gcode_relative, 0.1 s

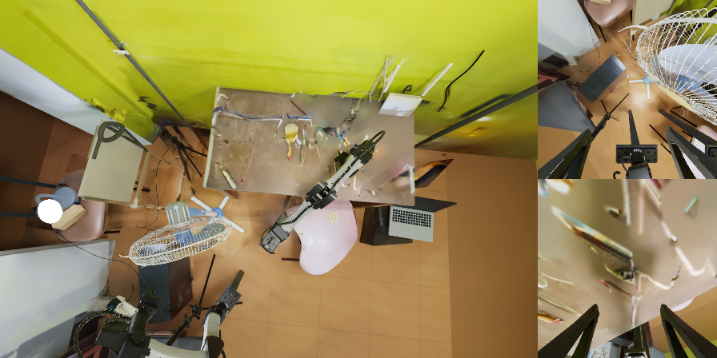R -69 -707 83, 2 2 -100, -97 25 -1, 79. L 269 279 309, 44 1 -90, 3 -100 0, 93. Camera 73 -265 1254, 11 -14 -98, -80 -60 0

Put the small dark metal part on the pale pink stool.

T1 G91 G1 X-0.3 Y-0.2 Z-0.2 A0.1 B0.2 C-0.2 S79.6
